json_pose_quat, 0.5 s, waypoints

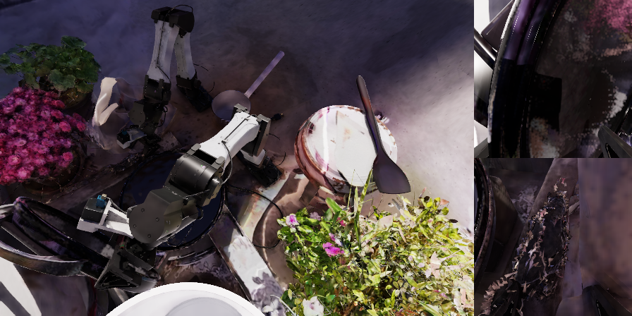R 347 -53 97, 71 16 -69, 25 -97 3, 73. L 495 347 421, 91 -13 -40, -36 -75 -56, 95. Camera 332 528 943, -28 -35 -89, -79 61 0
{"right": {"position": [0.347, -0.053, 0.097], "rotation": [0.037, -0.912, -0.119, -0.392], "gripper": 0.073}, "left": {"position": [0.495, 0.347, 0.421], "rotation": [0.138, -0.772, 0.325, -0.528], "gripper": 0.095}}

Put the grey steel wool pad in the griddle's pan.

{"right": {"position": [0.374, -0.038, 0.088], "rotation": [0.050, -0.903, -0.123, -0.408], "gripper": 0.060}, "left": {"rotation": [0.138, -0.773, 0.325, -0.528]}}
